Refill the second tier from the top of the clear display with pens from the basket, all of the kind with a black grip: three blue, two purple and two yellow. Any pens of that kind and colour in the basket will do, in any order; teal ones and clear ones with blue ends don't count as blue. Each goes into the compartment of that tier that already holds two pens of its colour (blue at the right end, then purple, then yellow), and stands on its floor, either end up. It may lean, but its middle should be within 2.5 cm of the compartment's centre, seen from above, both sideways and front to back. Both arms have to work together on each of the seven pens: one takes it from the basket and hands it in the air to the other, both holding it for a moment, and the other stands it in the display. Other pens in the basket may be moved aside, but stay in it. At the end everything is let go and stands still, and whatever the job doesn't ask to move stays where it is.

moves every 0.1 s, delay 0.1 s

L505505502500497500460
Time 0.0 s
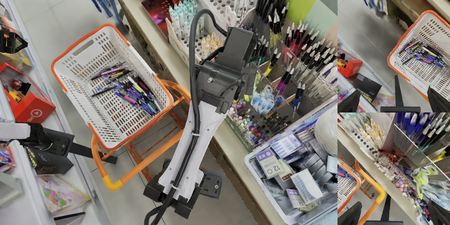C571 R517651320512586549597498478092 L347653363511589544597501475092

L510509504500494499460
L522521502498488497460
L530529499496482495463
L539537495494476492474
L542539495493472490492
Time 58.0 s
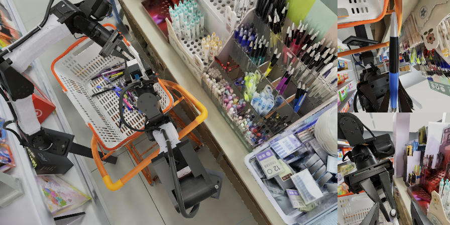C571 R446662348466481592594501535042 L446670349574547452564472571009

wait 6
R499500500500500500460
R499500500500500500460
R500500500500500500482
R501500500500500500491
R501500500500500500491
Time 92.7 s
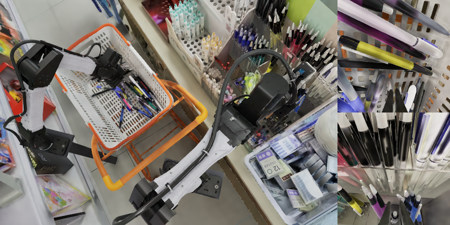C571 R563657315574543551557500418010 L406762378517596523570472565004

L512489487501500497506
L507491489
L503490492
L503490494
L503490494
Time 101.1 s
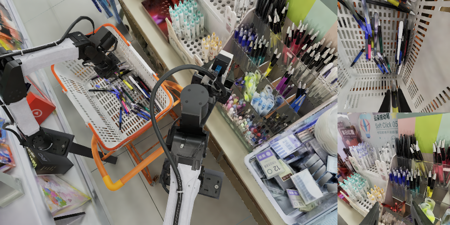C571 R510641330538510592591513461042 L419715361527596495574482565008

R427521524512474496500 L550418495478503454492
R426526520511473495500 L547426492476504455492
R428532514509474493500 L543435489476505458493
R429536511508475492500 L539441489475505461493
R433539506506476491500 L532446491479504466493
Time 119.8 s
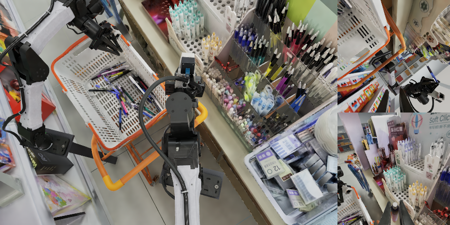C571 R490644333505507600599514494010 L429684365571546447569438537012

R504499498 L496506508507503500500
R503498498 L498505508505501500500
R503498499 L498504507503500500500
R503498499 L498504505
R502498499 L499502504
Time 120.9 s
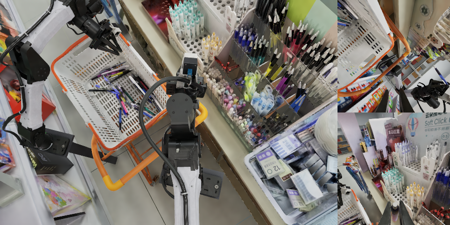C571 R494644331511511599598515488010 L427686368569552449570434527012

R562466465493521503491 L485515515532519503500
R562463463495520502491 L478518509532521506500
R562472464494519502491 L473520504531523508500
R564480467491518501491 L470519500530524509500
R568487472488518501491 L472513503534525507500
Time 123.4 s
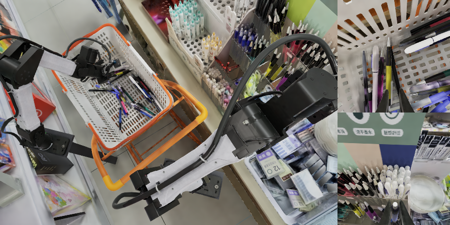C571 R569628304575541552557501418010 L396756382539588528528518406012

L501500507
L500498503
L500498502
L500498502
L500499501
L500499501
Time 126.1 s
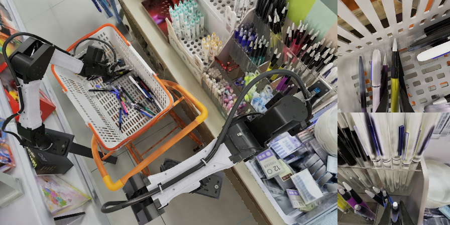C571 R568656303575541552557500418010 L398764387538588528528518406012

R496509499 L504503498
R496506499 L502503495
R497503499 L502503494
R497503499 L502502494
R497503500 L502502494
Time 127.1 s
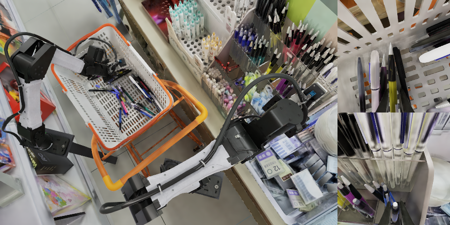C571 R567658303575541553557501418010 L398764387537589528528518406012

hold
hold
hold
hold
hold
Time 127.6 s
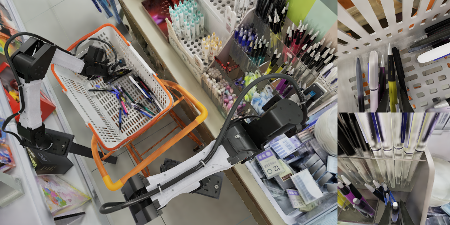C571 R567658303574541553558501418010 L398765386538589527528517405012

L501501500
L502502501
L502504501
L502505501
L502504501
L502501501
L502500501
L502500501
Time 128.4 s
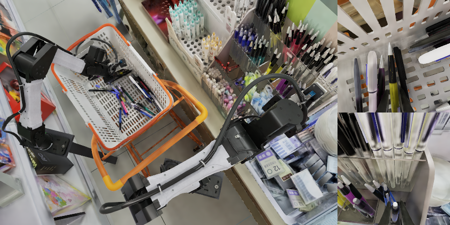C571 R567658303574541553558501418010 L399766387538589527527517405012

L502500501
L502500501
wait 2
L502501501
L501502501
L501502501
L500503500
R500500500500500500514 L499503499499500501487
R500500500500500500512 L498503499499500501487
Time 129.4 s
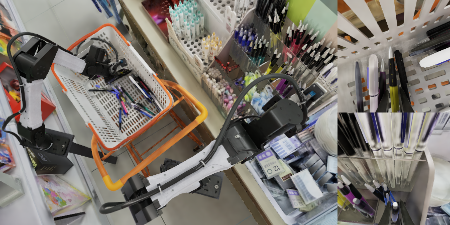C571 R567658303574541553557501418011 L400766387538588527527517405011

R500500500500500500509 L498502499499500501491
L497502498499500501491
L498502498499500501491
L497502498
R492498495499500502500 L491494492499499502491
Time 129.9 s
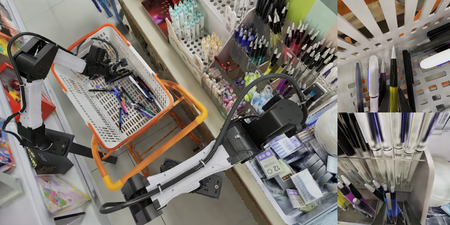C571 R567658303574541553557501418021 L400766388539588527527517405009

R484497491498500504500 L486486486498498502491
R475484487 L485465482497498503491
R471469486501500498500 L488443484498498503491
R466455494505497492500 L500416498503499499491
R460450501507495490500 L509402506507500496491
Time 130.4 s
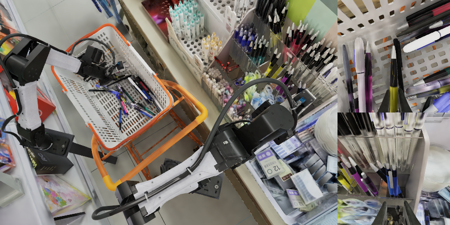C571 R557655297573545552557502418021 L395755379533593518527509404009

R453463519509490491521 L517398504508502493491
R449475533511486492521 L524399504509503490491
R449487540512484495511 L534396502511507482491
R450500541510485498500 L541394498512511476491
R451505542509485499500 L546401486512517469491
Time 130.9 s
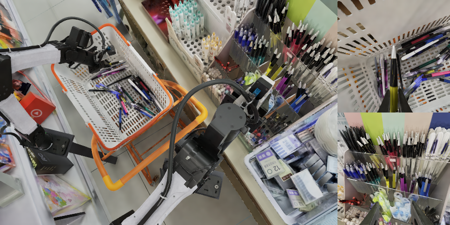C571 R533644311560525576577506437042 L403720379544587523522514404009

R450503541510485499500 L550407477513522465491
R449504539510485499500 L549421469513526463491
R447506538510484499500 L545436459511529464491
R444510534510483498500 L539451452508530466491
R443514532509482497500 L536456449507530467491
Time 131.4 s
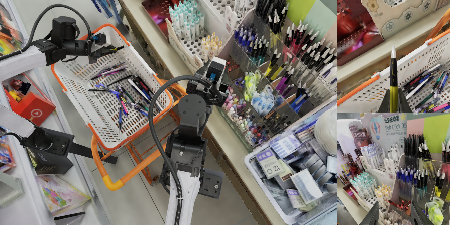C571 R509642328535508593592513464042 L421693375580556522506528404009

R440521527507481496500 L532457448506529469491
R438525524506479495500 L529460448504528471491
R438528518505479494500 L525469452501526476491
R438530514505479492500 L521482456497524481491
R439531509505479492500 L517493462494521486491
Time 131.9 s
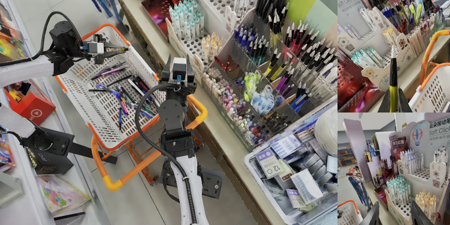C571 R481647337503486599599515499042 L438674360599512495490551414009

R440532505505479491500 L514496467493518489491
R444533503503480490500 L510498473492514493491
R446534503502481490500 L508499478491512496491
R450532508500484490500 L506498484492509498491
R452530512498486490500 L505497489494506498491
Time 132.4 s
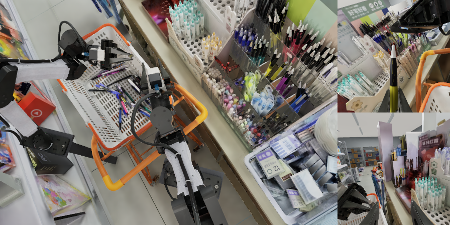C571 R461656339479477595597508524042 L444673352597498478482551416009

R460521518498490491500 L502494493496504498491
R466509522499493493500 L501492496498502499491
R474493521501496496500 L500492497
R480485517503497498500 L500491498
R486488510503498499500 L500491498
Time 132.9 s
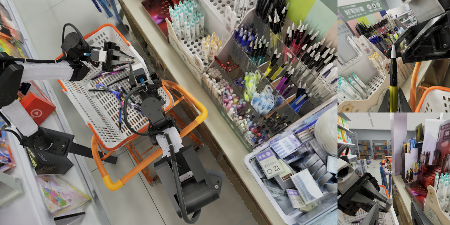C571 R449664346468483593594502533042 L445674350597497475479547414009

R489493506 L500491498
R491494504 L500492498
R492493503 L499493498
R492493503 L499493498
R492493503 L499493499
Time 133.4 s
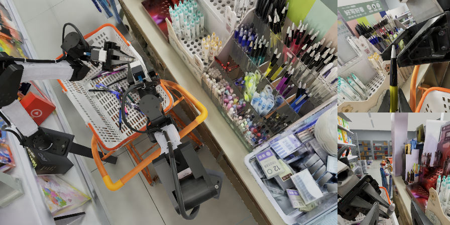C571 R448663347467482593594502533042 L445673350596496474478546414009

R493494503 L499494499
R496497502 L499494499
R498499501 L499495499
L499497500
hold
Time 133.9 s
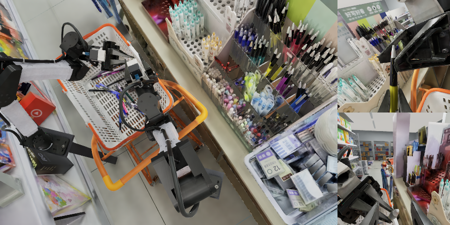C571 R446662348466481592594501534042 L445672350596496474479547414009

hold
hold
hold
R500500500500500500460
R501500500500500500460
R501500500500500500482
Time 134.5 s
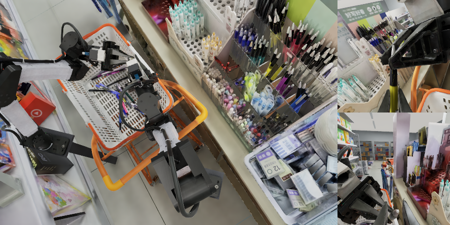C571 R446662348466481592594500535015 L445672350596496474479547414009

R501500500500500500490
R501500500500500500490
R501500500500500500490
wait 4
L500500500500500500517
L500500500500500500517
L500500500500500500513
hold
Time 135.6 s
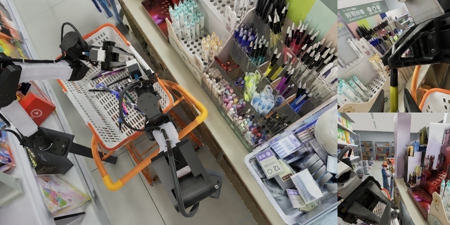C571 R446662348465481592593500536010 L445672350596496474479547414025

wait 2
R509505499495504499490 L490500501501501499500
R518509499490508498490 L479499501501503499500
R532497493490513500490 L463497501
R544482490493518503490 L449498502498501502500
R553470487495521506491 L448497499497500503500
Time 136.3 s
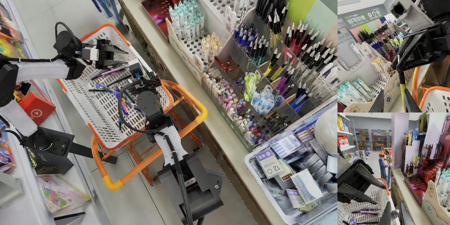C571 R452666345471497596596499529010 L436668351596494473479551417025

R557464486495523507491 L454496496496501503500
R562461485495525507491 L466500494496501503500
R564459484495526508491 L475505495494501503500
R568458484494528508491 L485508496494501503500
R570458483493529508491 L491510498494500503500
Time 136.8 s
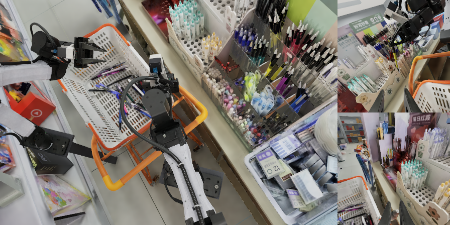C571 R472656340497511599600503502010 L423664350596494472479552417025

R576455484493531509491 L495510498495500503500
R580455484492533509491 L495509499496499502500
R582456488492534509491 L496509500496499502500
R582460492491534508491 L496510500496499502500
R583470496491532507491 L497507500497499501500
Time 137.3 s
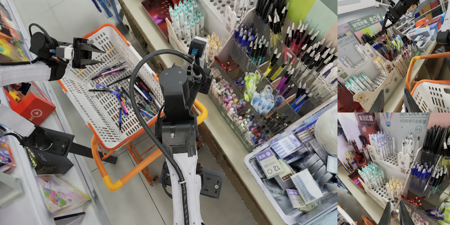C571 R505639333537529588591507460010 L422665350596495472478549416025

R584474497491531506491 L498505500
R581481497492527505491 L500503501
R577486498493523504491 L500502501
R564491498495517503491 L500502502
R554495500495513502491 L501502502
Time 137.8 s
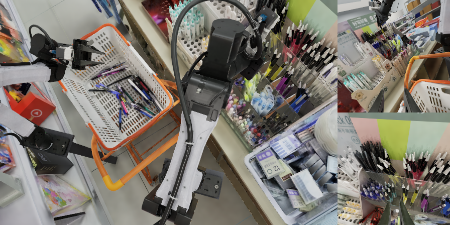C571 R543631333567546558564503424010 L421666349596495472478548415025

R538498500496509502491 L501502501
R528499500497506501491 L501502501
R515500500498503500491 L501502501
R508500500 L501502501
R504500500 L501502501
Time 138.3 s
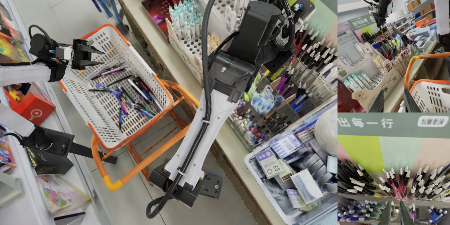C571 R553631333571549551558502418010 L421666349596495472478548415025

R503500500 L501502501
R503501500 L501502501
R503502500
R502501500
hold
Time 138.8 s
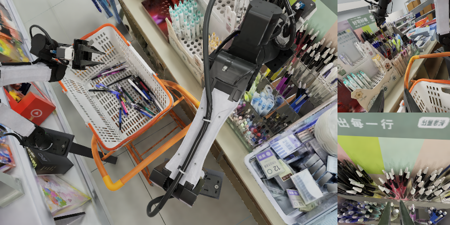C571 R554631333571549551558501418010 L421666350596495472478547415025

hold
hold
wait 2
R501504500500500498491
R502508502499499496491
R501520501497499495491
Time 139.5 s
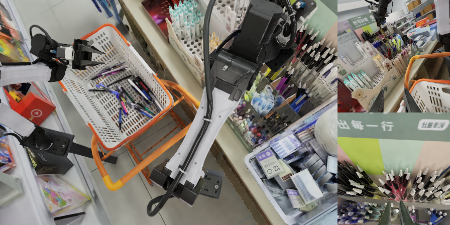C571 R555630335572547552558501419010 L422666350596495472478547415025

R498530498495498496491
R495537495496499497491
R494540494497499498491
R493546493
R492549493
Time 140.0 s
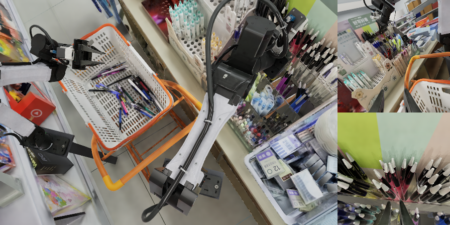C571 R556644334573546551559496419010 L422666350596495472478547415025

R492546494497500501491
R491539494497500501491
R492529495
R492523495498500501491
R493514496
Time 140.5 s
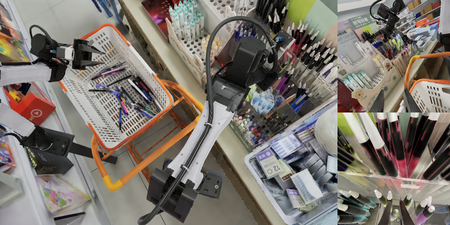C571 R555658333572548549559494419010 L422666350596495472478547415025

R494508497
R494505498
R494505498
R494505498
R494505498
R496505498
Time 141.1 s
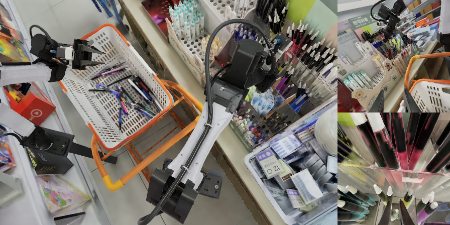C571 R554660332572548549559494419010 L422666350596495472478547415025

R497505499
R499505500
R499505500
R499505500
R499504500
R499504500
R499504500
R499504500
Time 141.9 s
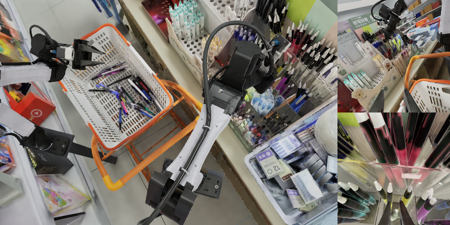C571 R553660332573548549558494419010 L422666350596495472478547415025

R499504500
R499504500
R500504500
R500504500
R500504501499499500514
R500503501499499500512
R500503501499499500509
R501495502
R501495502
R501495502
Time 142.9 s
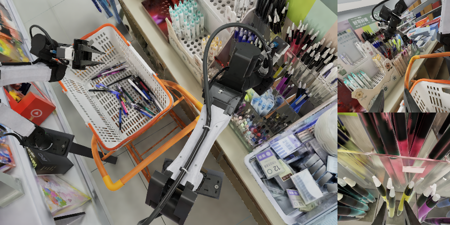C571 R553662331572549549559494419021 L422666350596495472478547415025

R494492495499500499500
R487490488497501500500
R476480482
R471470478500503498500
R468460477504504496500
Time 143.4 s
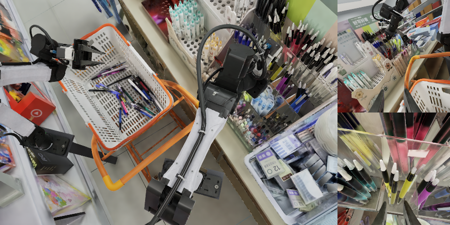C571 R546663328569555547562489422021 L422666350596495472478547415025

R467449477508505495500
R471447479511506494500
R476450481513507495500
R484460484512507496500
R490466488512507497500
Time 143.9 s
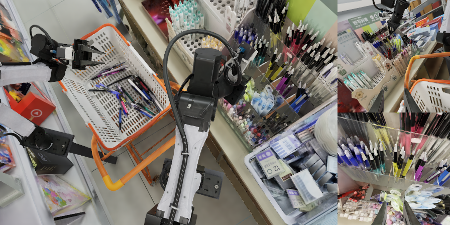C571 R530653321568554549564488424021 L422666350596495472478547415025

R497472491510506497500
R501476492509506497500
R503478493508505497500
R503479493508505498500
R503480493507504498500
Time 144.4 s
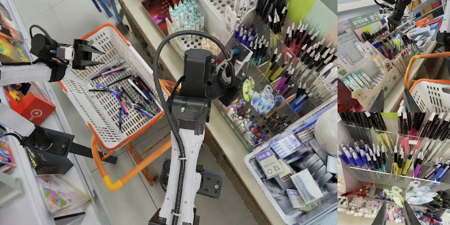C571 R528651320570552549562490422021 L422666350596495472478547415025

R503480493507504498500
R503483494506503498500
R502490496504502499500
R501496499
hold
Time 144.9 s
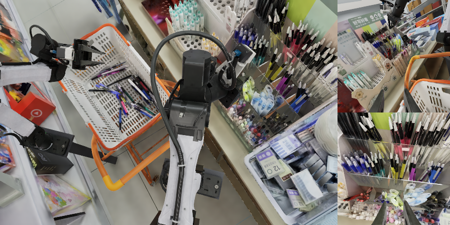C571 R529646318572548550560494420021 L422666350596495472478547415025

hold
hold
hold
hold
hold
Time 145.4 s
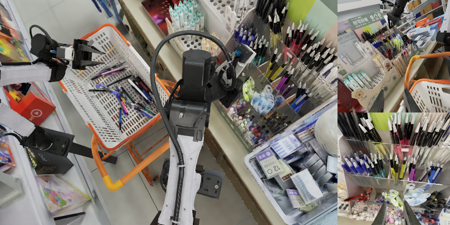C571 R529645318572548550559494420021 L422666350596495472478547415025

hold
hold
hold
hold
hold
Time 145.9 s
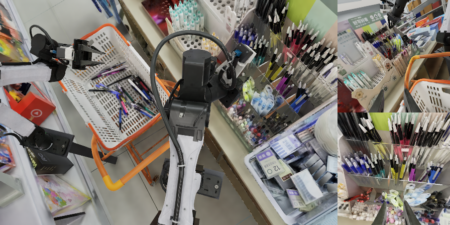C571 R529645318572548550559494420021 L422666350596495472478547415025

hold
hold
hold
hold
hold
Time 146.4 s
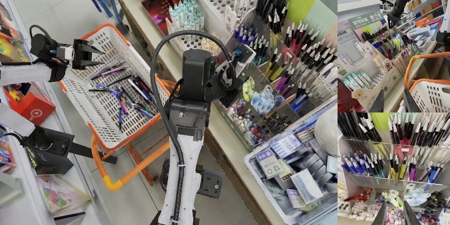C571 R529646319572548550559494420021 L422666350596495472478547415025

done
